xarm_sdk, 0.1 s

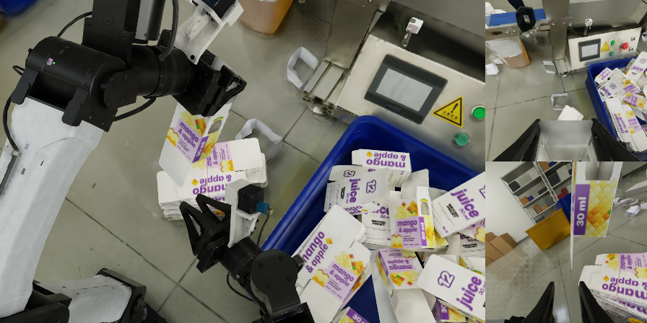R 194 194 217, 17 98 -1, 85 -15 -50, 32. L 339 245 359, 76 -16 -62, -18 -98 3, 63. Camera 59 -5 802, 37 28 -89, 61 -79 0
right.set_servo_cartesian([193.6, 194.1, 216.7, -90.6, -59.9, -9.4])
right.set_gripper_position(289)
left.set_servo_cartesian([339.3, 244.7, 358.6, 177.5, -51.3, -8.7])
left.set_gripper_position(566)

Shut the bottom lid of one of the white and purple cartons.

right.set_servo_cartesian([199.0, 200.7, 212.1, -92.5, -60.4, -7.9])
right.set_gripper_position(282)
left.set_servo_cartesian([339.4, 244.8, 358.6, 177.5, -51.3, -8.7])
left.set_gripper_position(536)
